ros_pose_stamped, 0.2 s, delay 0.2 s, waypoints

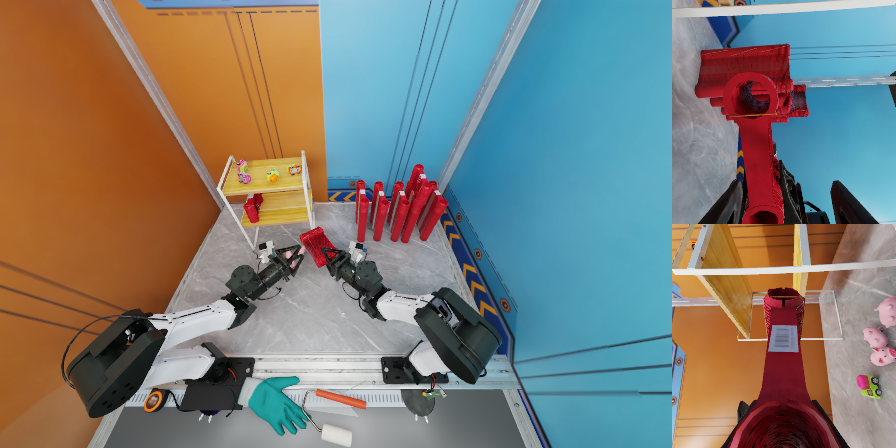R 315 -22 193, 67 74 0, -3 2 -100, 35. L 305 61 216, 70 -71 5, -5 2 100, 58. Camera -54 -62 794, 64 0 -77, 0 -100 0
right_pose: {position: {x: 0.3154, y: -0.0219, z: 0.1934}, orientation: {x: -0.656, y: 0.267, z: -0.243, w: 0.663}}
right_gripper: {position: 0.0352}
left_pose: {position: {x: 0.3046, y: 0.0614, z: 0.2157}, orientation: {x: 0.641, y: 0.255, z: 0.280, w: 0.668}}
left_gripper: {position: 0.0580}

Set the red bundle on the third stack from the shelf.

right_pose: {position: {x: 0.3179, y: -0.0874, z: 0.2580}, orientation: {x: -0.732, y: 0.223, z: -0.347, w: 0.543}}
right_gripper: {position: 0.0000}
left_pose: {position: {x: 0.3270, y: 0.0969, z: 0.2005}, orientation: {x: 0.670, y: 0.214, z: 0.424, w: 0.571}}
left_gripper: {position: 0.0579}
